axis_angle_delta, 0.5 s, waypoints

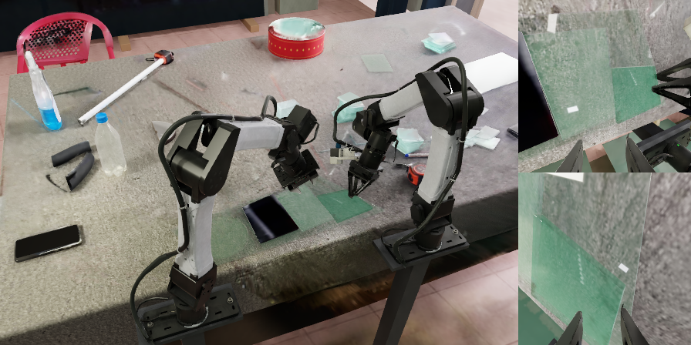R 217 -217 26, -15 42 -89, 46 -77 -44, 31. L 206 -57 109, 13 -43 -89, -2 -90 43, 34. Camera -571 351 891, 72 -26 -65, -34 -94 0

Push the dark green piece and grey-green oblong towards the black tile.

right position: -0.1 0.5 0.2; rotation: 0.64 -0.45 0.63 1.1; gripper: 3.0
left position: -0.1 0.4 -0.5; rotation: 0.96 -0.14 0.25 1.1; gripper: 3.3
